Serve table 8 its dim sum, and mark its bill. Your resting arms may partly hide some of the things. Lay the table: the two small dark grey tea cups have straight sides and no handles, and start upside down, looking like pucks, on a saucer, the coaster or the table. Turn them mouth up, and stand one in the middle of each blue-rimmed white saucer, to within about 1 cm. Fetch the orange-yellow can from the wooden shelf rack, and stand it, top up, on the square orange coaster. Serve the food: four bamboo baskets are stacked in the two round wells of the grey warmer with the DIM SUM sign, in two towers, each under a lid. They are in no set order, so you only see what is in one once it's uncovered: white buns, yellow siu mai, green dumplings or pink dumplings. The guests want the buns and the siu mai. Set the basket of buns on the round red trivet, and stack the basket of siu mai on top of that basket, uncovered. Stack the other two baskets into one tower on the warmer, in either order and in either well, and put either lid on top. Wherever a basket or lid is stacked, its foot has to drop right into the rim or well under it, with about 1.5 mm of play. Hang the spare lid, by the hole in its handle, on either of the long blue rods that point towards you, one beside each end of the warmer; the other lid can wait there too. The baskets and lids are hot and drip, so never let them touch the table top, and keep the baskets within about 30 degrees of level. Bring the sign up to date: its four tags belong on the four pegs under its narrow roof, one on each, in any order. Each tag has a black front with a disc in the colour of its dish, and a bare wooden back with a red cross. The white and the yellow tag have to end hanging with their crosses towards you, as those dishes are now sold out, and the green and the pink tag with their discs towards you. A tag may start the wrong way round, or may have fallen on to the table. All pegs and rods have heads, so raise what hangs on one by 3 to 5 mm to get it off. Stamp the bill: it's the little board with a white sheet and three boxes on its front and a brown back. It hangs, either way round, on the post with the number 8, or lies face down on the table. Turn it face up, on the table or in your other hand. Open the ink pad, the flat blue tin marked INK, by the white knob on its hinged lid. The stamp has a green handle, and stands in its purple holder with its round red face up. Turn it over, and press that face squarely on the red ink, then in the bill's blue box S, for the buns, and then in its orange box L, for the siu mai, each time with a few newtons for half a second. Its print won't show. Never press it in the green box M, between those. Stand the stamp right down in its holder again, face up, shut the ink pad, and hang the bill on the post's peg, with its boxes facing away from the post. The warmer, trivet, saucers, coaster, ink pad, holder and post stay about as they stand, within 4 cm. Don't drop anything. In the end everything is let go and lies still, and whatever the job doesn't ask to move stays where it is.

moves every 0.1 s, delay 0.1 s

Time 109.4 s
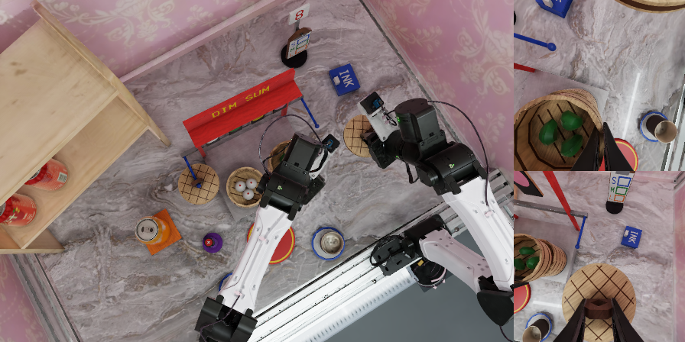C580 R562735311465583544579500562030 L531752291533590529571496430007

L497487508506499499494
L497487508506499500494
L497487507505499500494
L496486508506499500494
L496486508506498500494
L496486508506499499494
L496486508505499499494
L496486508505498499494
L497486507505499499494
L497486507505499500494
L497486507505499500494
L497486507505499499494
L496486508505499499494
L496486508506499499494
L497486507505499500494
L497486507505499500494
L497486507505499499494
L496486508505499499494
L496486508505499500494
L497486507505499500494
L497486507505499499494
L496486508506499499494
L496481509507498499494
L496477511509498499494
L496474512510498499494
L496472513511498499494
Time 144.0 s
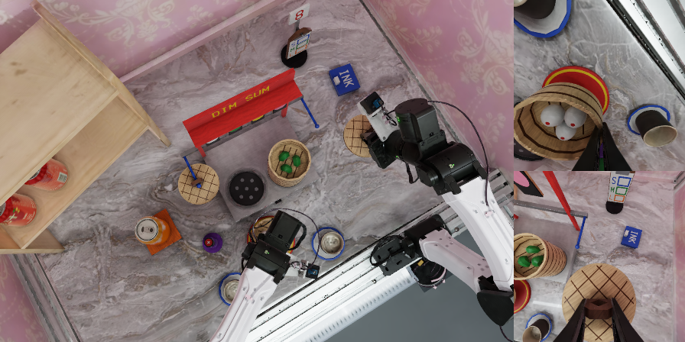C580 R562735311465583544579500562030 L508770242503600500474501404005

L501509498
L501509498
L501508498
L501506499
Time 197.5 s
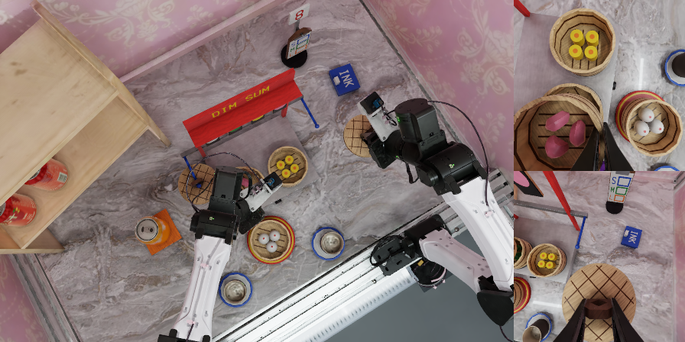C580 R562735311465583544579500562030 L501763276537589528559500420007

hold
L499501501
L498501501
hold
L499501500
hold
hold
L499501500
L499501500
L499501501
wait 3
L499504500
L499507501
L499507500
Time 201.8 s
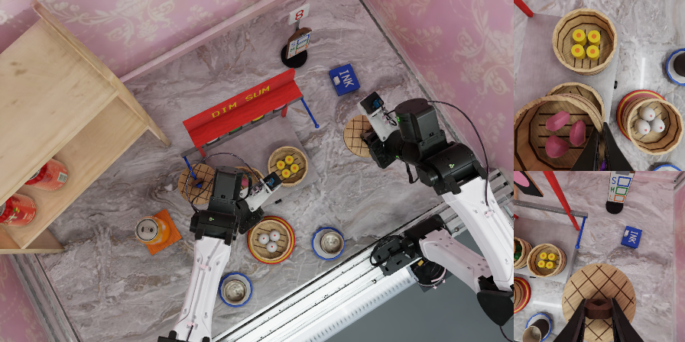C580 R562735311465583544579500562030 L500762276536589528560501420007

L501492501
L500492502
L500492501
L501492501
L501492501
L501492501
L500492501
L501492501
L501493501
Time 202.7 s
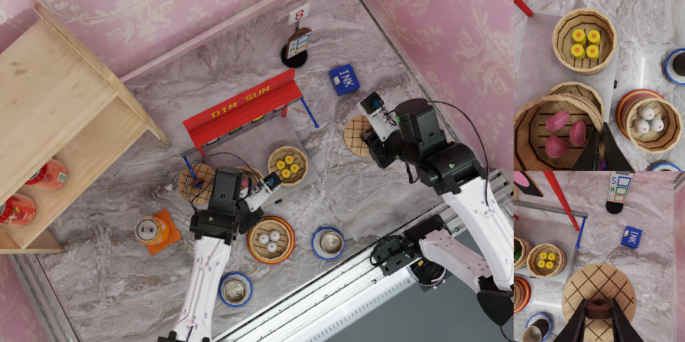C580 R562735311465583544579500562030 L500761276536589528560501420007

L500495501
L500495501
L500495501
L501495501
L501495501
L501496501
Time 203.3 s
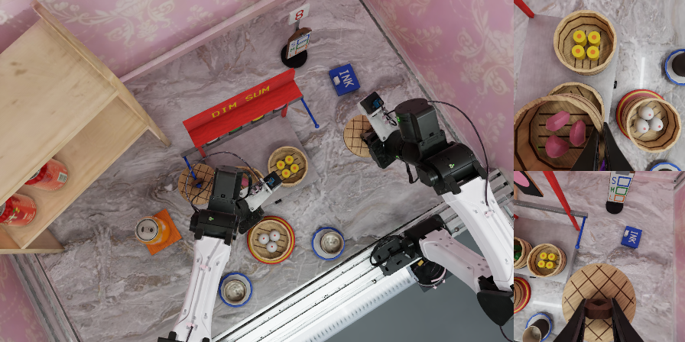C580 R562735311465583544579500562030 L500761276536589528560501420007

L500497500
L500498500
L500498500
L501498500
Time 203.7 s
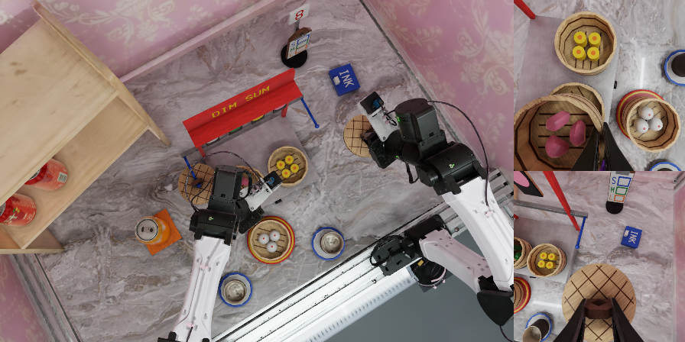C580 R562735311465583544579500562030 L500761276536589528560501420007

L501498500
L500498500
L500500500
L500502500
L501504500
L500506499
L500506499
L500506499
L500505499
L500505499
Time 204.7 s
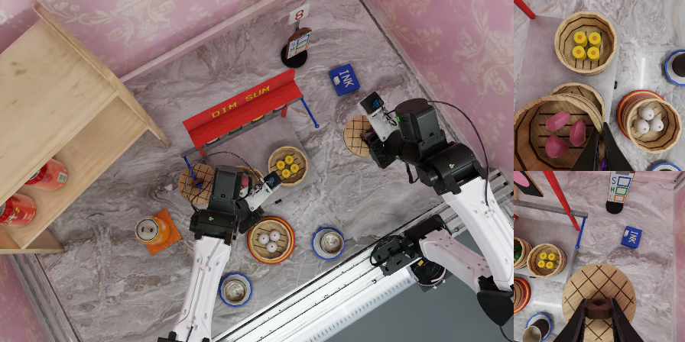C580 R562735311465583544579500562030 L500761276536589528560502420007

L500505499
L500505498
L500505498
L500505498
L500505498
L500505498
L500504499
L500502500
hold
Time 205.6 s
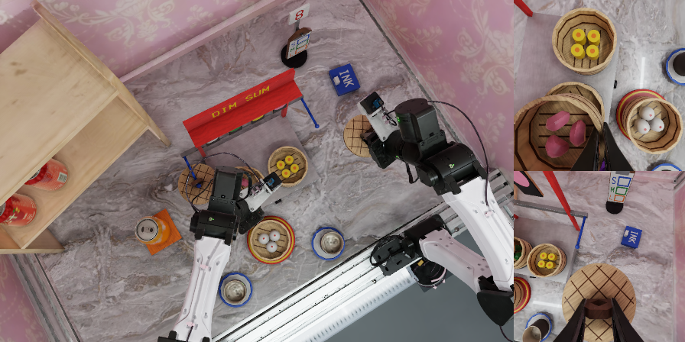C580 R562735311465583544579500562030 L500762276536589528560501420007

hold
L500504500
L500506500500501500494
L500508500
L501508500
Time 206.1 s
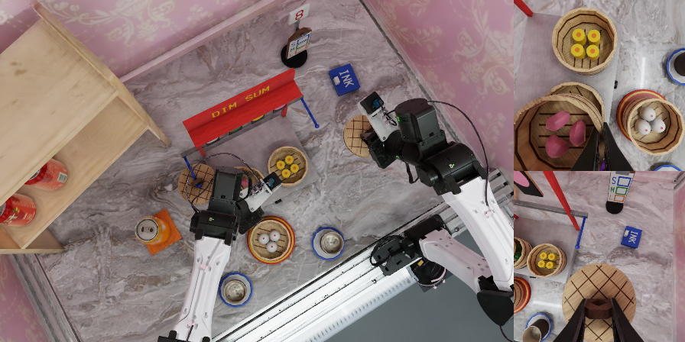C580 R562735311465583544579500562030 L500763276536589528559502420007

L501507500
L500506500
L500506500
L500506500
L501506500
L501506500
L501506500
L500506500
L500503500
L501500500
L501497500
L501494500
L500491500
L500489500
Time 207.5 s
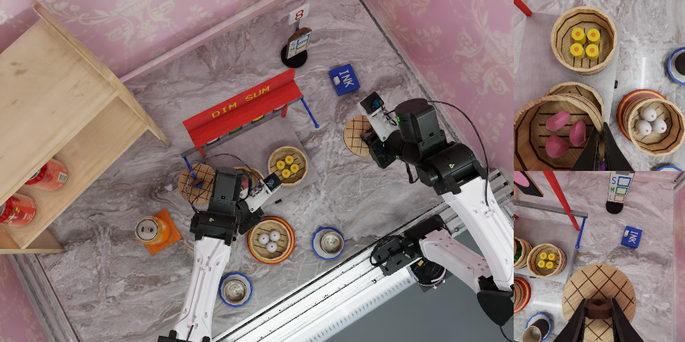C580 R562735311465583544579500562030 L500763276536589528559502419007

L501489501
L501490501
L501491501
L501492501
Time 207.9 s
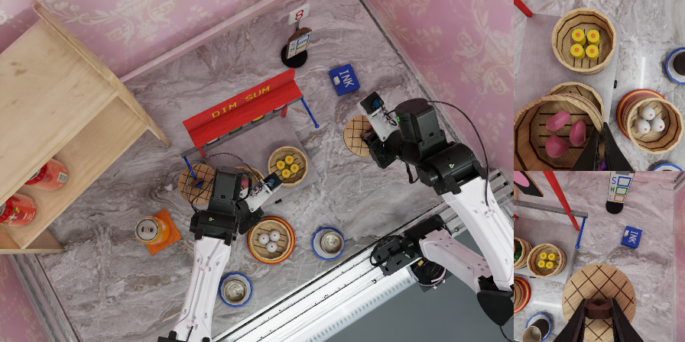C580 R562735311465583544579500562030 L500762276536589528559501419007

L501492501
L501492501
L500492502
L501492502
L501492501
L501492501
L501492502
L501492502
L501492502
L501492502
L501492502
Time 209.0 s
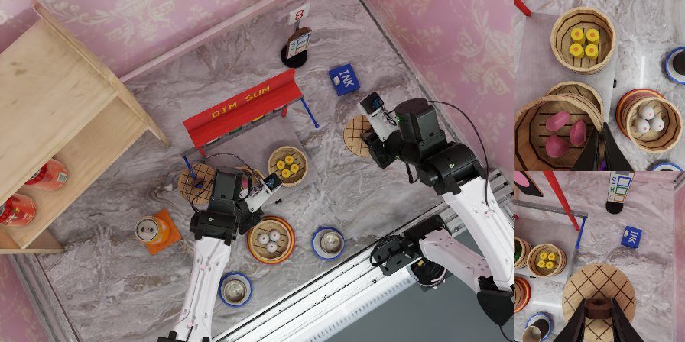C580 R562735311465583544579500562030 L500762276536589528559501419007

L501494501
L500497500
hold
hold
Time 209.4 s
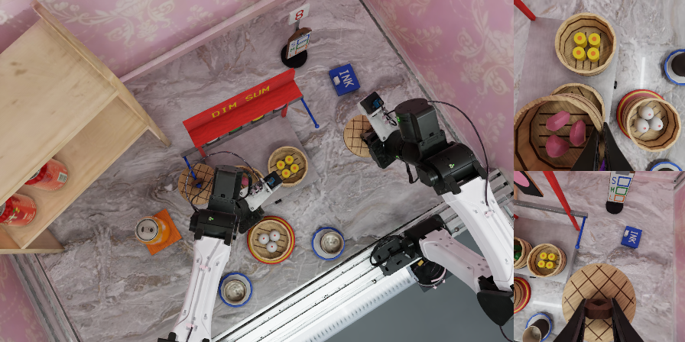C580 R562735311465583544579500562030 L500760276536589528559502419007

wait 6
L500501500
L500503500
L501506500500500501494
L501508500
L500507500
L499507500
L499508499
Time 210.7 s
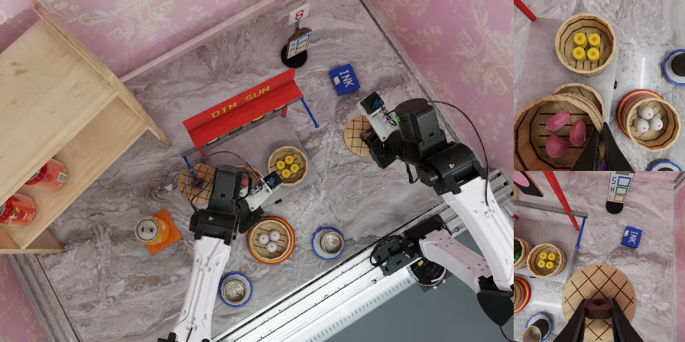C580 R562735311465583544579500562030 L500760276536589528559502419007

L499508499
L499508499
L499508499
L499508499
L499507499
L499507499
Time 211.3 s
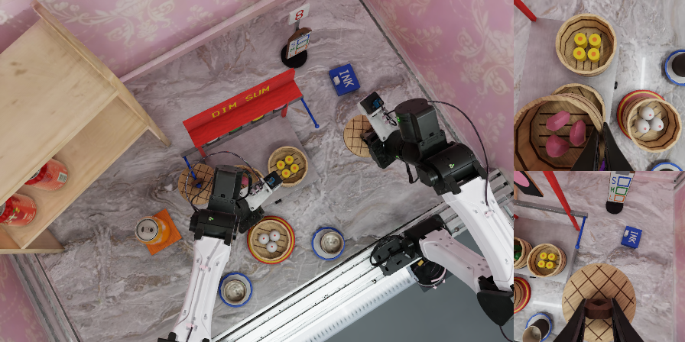C580 R562735311465583544579500562030 L500760276536589529559502419007

L499507498
L499507498
L499507498
L499507498
L499507498
L500506499
L500504500
L500502500
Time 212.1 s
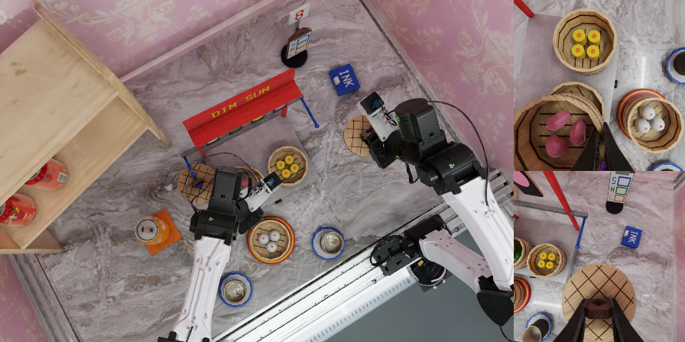C580 R562735311465583544579500562030 L500762276535589528559502419007

L500502500
L501502500
L500502500
L501502500
L501502500
L501502500
L500502500
L500502500
L501504500
L501507500
L501509500
L501510499
L501508500
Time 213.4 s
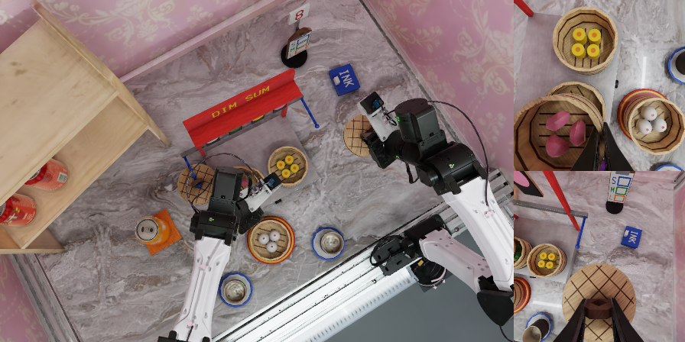C580 R562735311465583544579500562030 L500763276535589529559503420007

L501507500
L501506500
L501505500
L501506500
L501506500
L501506500
L501506500
L501506500
L501506500
L501506500
L501506500
L501502500
L501499500
L501497500
L501494500
L501491500
L501488500
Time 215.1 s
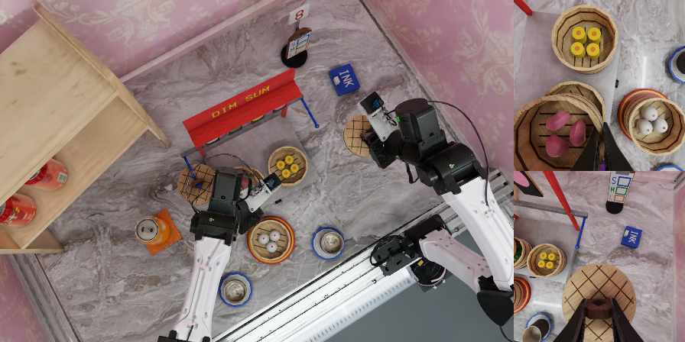C580 R562735311465583544579500562030 L500763276535589529559502420007

L501488500
L501490501
L501492500
L501492500
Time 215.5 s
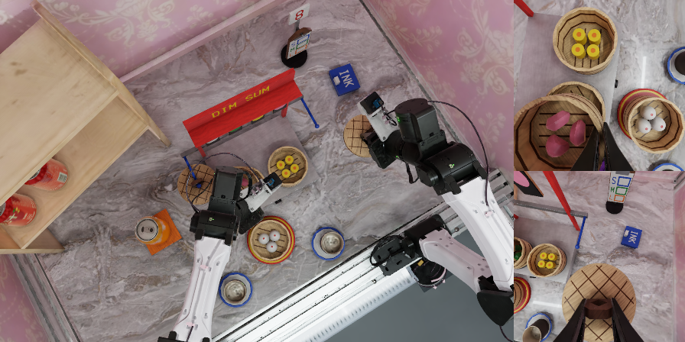C580 R562735311465583544579500562030 L500762276535589528559502420007

L502492500
L501492501
L501492501
L501492501
L501492501
L501492501
L501493501
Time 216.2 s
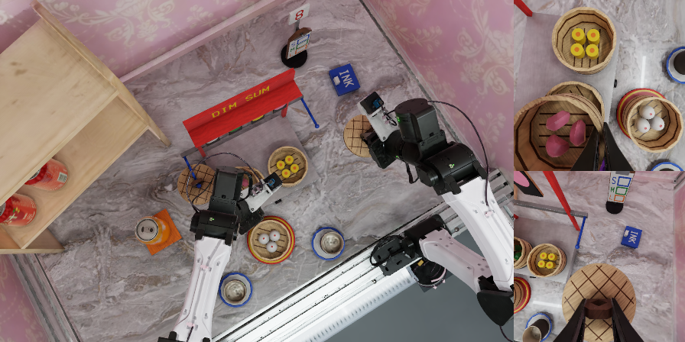C580 R562735311465583544579500562030 L500761276535589528559502419007

L500496500
L500498499
hold
hold
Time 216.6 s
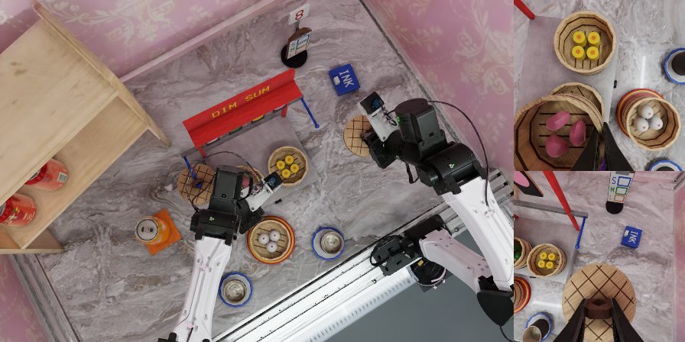C580 R562735311465583544579500562030 L500760276535590528559502419007

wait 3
L503500502
L507501504
L509502506
L510504507
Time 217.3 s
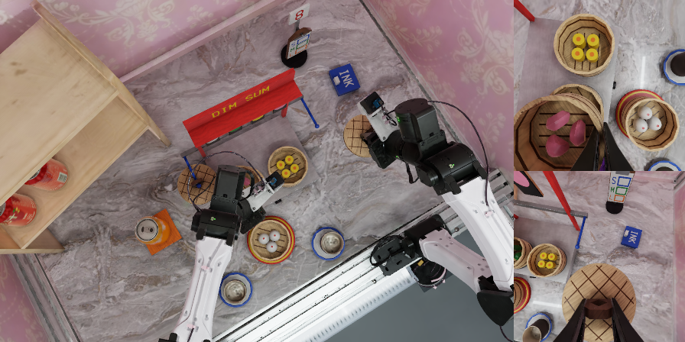C580 R562735311465583544579500562030 L502759276535589528559503419007

L506509505
L503513504
L501511504
L500509503
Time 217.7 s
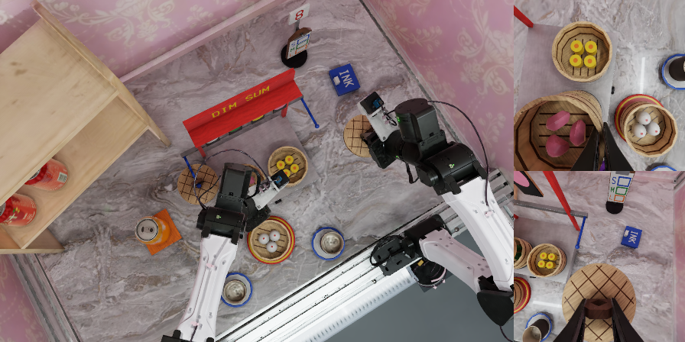C580 R562735311465583544579500562030 L504760277535589528559502419007

L500508502
L500508502
L500508501
L500508501
L500508501
L500508501
L500508501
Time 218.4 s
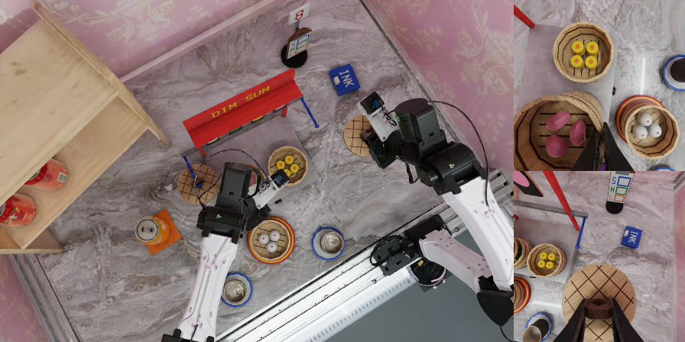C580 R562735311465583544579500562030 L504760278535589529559503419007

L500508501
L500507500
L499505498
L499503498
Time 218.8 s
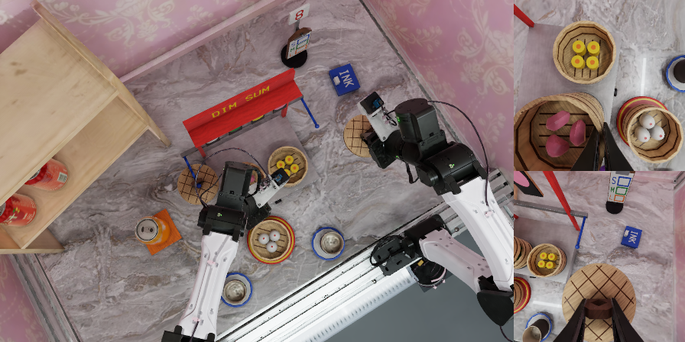C580 R562735311465583544579500562030 L504761278535589529559503419007

L499503498
L499503498
L499503498
L499503498
L499503498
L499502498
L499502498
L500501499
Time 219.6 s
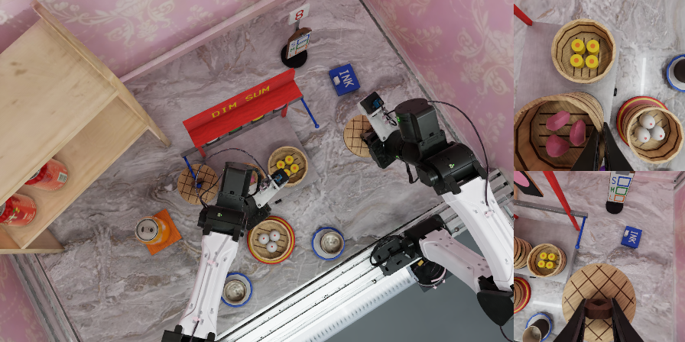C580 R562735311465583544579500562030 L504762278535589528559502419007

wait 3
L500502500
L500504500
L500506499
L500508499
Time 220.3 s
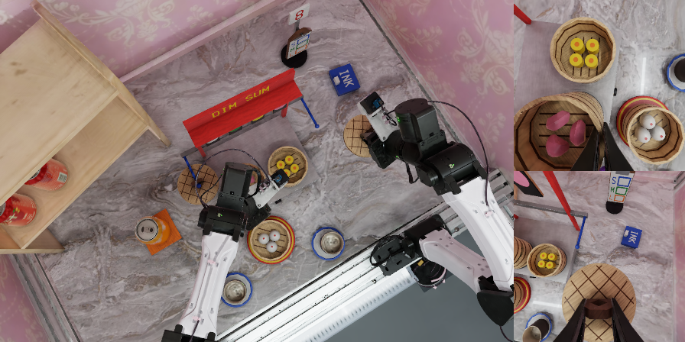C580 R562735311465583544579500562030 L504763278535589528559502419007

L500506500
L500503501
hold
hold
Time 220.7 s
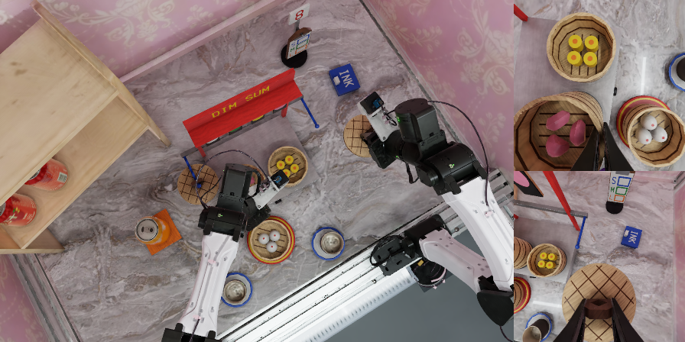C580 R562735311465583544579500562030 L504764278535589528559502419007

hold
hold
R511487500500509500490 L500502500499500500514
R522475499500517500490 L500501500499500500514
R525472499501519500490 L500501500499500500512
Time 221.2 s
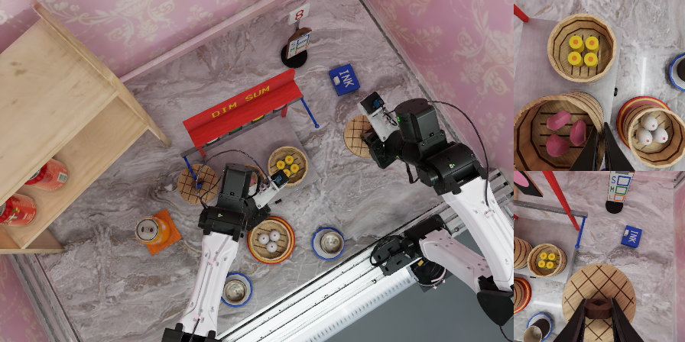C580 R563733310467583545581501559030 L504764278535589528559502419019

R525474498501518500490
R520485497499514500490 L495478496501500500500
R516492497497512499490 L489455493503500499500
R513493498498510499490 L502444497502495499500
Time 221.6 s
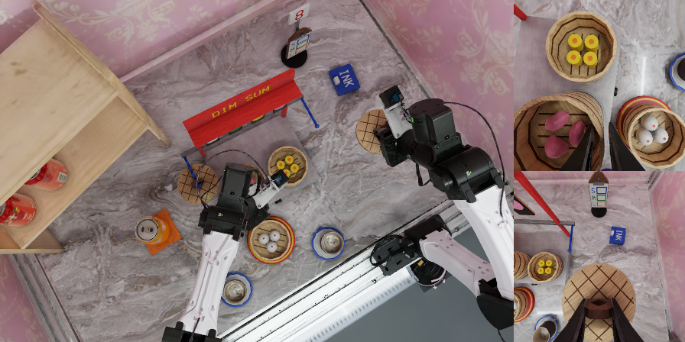C580 R569726310473582550588501547030 L504764277535590527559501419020

R512492498499509499490 L516436503501490499500
R510494499499507499490 L540448515502481498500
R508496500500505499490 L558468521500475496500
R506497500500504499490 L558510519496472497500
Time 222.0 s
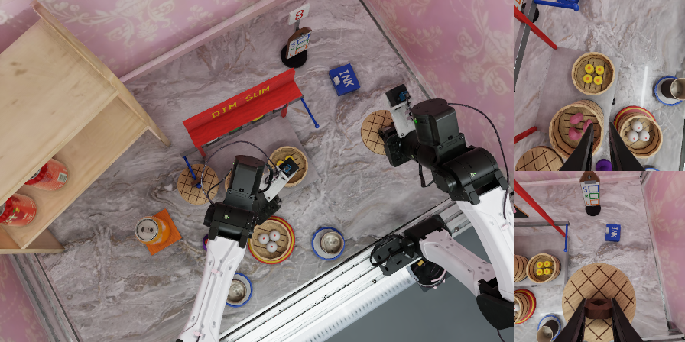C580 R570725310476583551590501543030 L515744283535586538567505426020

R505497500 L547541520493471498500
R505497500 L523548517494476500500
R504497500 L510537519498482500500
R504497500 L502517518502488499500
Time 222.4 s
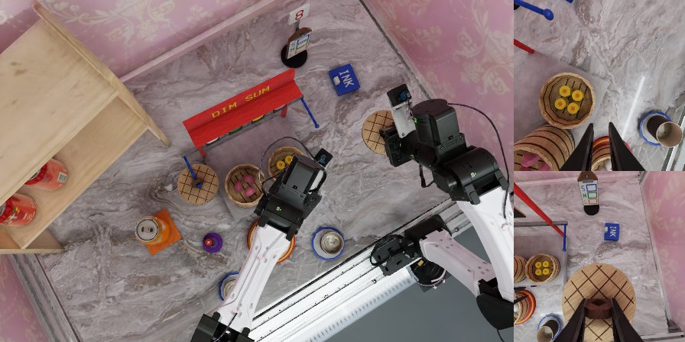C580 R571725310476583551591500542030 L530760286527590535580499440020

R504496501 L500507515503493499500
R504496501 L500505512503496499500
R504496501 L499507510502497500500
R503496501 L499506508
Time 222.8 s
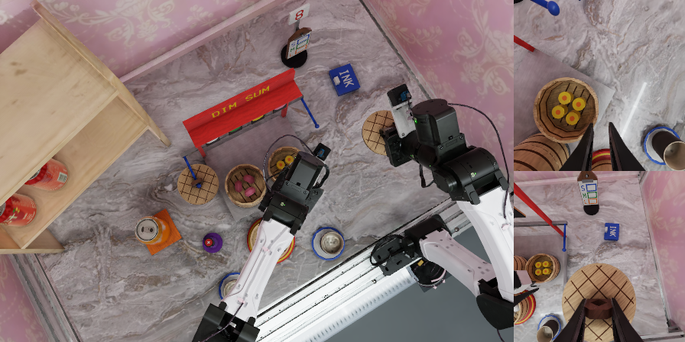C580 R571725310476583551591500542030 L530762289526588538583499445020

R503496501 L498504505
R503497501 L497501504
R503499500 L497500503
R503499500 L497500503
